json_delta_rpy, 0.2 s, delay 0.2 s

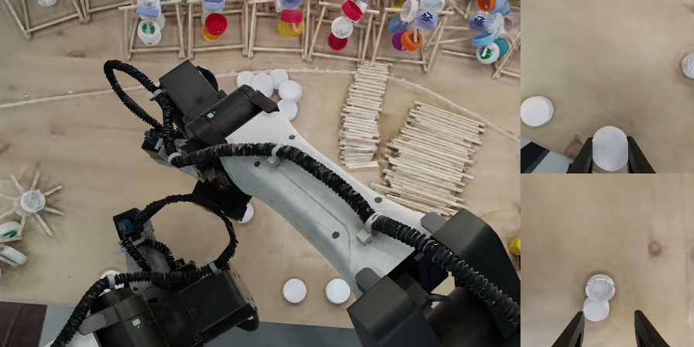R 293 45 48, 6 8 -100, 95 -32 3, 45. L 169 118 42, 45 16 -88, 43 -90 5, 28. Camera 107 -9 699, 31 2 -95, 7 -100 0

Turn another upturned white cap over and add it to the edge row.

{"right": {"position": {"x": -0.2, "y": 0.3, "z": -0.5}, "rotation": {"roll": 0.0, "pitch": 0.2, "yaw": 0.2}}, "left": {"position": {"x": 0.6, "y": -1.0, "z": -0.1}, "rotation": {"roll": -0.1, "pitch": -0.2, "yaw": -0.1}, "grip": 0.24}}
